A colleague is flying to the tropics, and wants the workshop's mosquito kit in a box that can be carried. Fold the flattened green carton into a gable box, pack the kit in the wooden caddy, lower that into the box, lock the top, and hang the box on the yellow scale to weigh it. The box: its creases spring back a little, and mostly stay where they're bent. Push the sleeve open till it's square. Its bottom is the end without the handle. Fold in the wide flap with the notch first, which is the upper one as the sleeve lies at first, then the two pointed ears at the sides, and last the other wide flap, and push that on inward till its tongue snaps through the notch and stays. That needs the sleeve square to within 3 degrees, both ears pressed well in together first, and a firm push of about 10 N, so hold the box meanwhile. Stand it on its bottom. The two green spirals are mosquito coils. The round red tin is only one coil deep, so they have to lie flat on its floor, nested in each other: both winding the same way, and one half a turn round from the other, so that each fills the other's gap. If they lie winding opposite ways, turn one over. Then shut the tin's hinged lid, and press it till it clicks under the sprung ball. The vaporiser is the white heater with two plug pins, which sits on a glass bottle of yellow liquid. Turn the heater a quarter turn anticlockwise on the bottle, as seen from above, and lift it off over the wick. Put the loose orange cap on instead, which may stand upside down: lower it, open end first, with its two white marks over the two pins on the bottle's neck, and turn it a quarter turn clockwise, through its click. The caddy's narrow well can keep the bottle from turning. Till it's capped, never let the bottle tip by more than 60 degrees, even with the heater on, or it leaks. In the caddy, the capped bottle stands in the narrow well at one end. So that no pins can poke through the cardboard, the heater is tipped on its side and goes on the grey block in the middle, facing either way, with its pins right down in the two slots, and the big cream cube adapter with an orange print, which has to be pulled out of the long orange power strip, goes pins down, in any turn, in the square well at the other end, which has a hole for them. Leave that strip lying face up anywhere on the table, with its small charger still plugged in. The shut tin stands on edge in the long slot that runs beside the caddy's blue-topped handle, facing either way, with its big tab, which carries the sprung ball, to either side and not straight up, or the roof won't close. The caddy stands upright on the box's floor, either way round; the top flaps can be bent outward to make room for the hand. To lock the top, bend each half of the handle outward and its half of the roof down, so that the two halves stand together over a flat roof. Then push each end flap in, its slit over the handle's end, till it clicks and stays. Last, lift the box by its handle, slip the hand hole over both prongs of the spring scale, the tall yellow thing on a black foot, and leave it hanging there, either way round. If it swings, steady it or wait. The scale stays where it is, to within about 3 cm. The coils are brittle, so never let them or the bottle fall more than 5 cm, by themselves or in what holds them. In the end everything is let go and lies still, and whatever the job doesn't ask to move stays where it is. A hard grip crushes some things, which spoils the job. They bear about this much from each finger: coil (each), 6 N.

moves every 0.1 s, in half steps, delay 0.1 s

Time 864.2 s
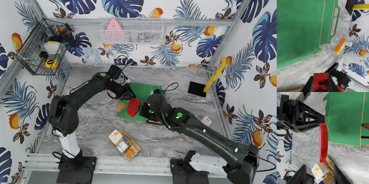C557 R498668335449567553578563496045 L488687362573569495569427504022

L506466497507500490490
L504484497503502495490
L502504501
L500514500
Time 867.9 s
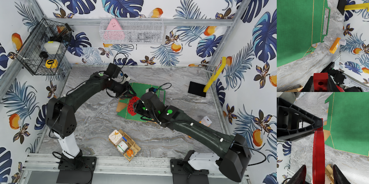C557 R492674342449565556577564497045 L489682362576565497565424502022

hold
hold
hold
R501500498498500499461
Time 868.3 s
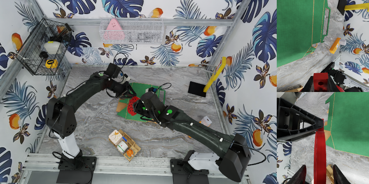C557 R492674342448565556577564497045 L489682362576565497565424502022

R501500498498500499461
R501500498498500499481
R501500498500500500492
R501500498500500500492
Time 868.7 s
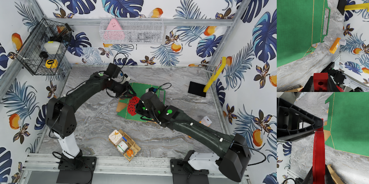C557 R492674342448565556577564497014 L489682362576565497565424502022

R501500498500500500492
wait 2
L500498500500500500519
L499498502500500500519
L499498502500500500513
R498492504
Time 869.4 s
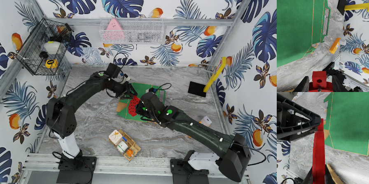C557 R493675342449566555578563496014 L489682362576565497565424502039

R497488505 L469478504504502500500
R497490505 L438458505507506499500
R506480480506492497490 L424476511528526499500
R515470456509486491490 L417496519550548495500
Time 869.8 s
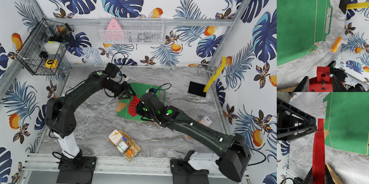C557 R493676342449567555578562496014 L485681362575566496566425500039

R506486438517470477490 L427526513565566494505
R498506428523458465490 L438546510570578492505
R490532431527450453490 L441564512571582491506
R490552433528450447490 L441578512571582491500
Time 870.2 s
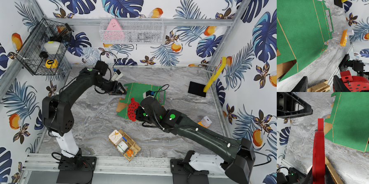C557 R491673332446567551582555515014 L472683367575566496560430461044

R493552437531448446490 L440578511574582485500
R493550442533448447490 L441574509574582481500
R493550446535446448490 L441574509575580479500
R494552447536446449490 L442574507574578476500
